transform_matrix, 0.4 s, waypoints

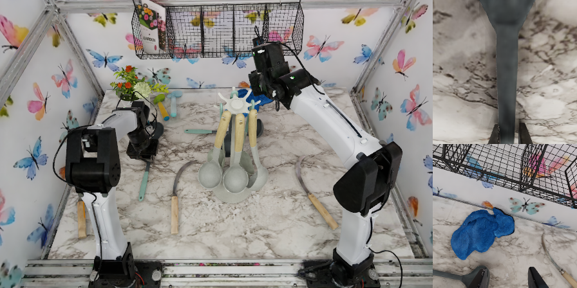R 512 -111 301, 84 -6 -54, 12 -95 28, 37. L 391 298 13, -1 0 -100, -5 -100 0, 13. Camera -106 31 835, 56 1 -83, 0 -100 -2
right matrix: 0.533 0.116 0.838 0.512 0.301 -0.952 -0.060 -0.111 0.790 0.285 -0.542 0.301; gripper: 0.037
left matrix: 0.999 -0.046 -0.009 0.391 -0.046 -0.999 -0.004 0.298 -0.009 0.005 -1.000 0.013; gripper: 0.013

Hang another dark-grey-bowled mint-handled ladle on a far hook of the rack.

right matrix: 0.531 0.112 0.840 0.511 0.300 -0.952 -0.063 -0.111 0.792 0.286 -0.539 0.300; gripper: 0.038
left matrix: 0.994 -0.097 0.049 0.401 -0.099 -0.994 0.035 0.298 0.045 -0.040 -0.998 0.063; gripper: 0.000
